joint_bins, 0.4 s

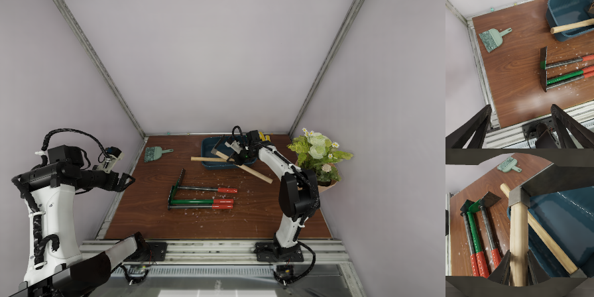R joints 14 107 85 -41 -40 -30, 410 -94 152, 21 71 -67, 84 -48 -25, 25. L joints 27 67 84 -82 21 39, 230 355 278, 50 -15 -85, -28 -96 0, 94. Camera -52 -63 798, 64 1 -77, 0 -100 -1

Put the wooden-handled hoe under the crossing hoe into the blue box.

104 147 157 110 122 137 0 128 128 128 128 128 128 255
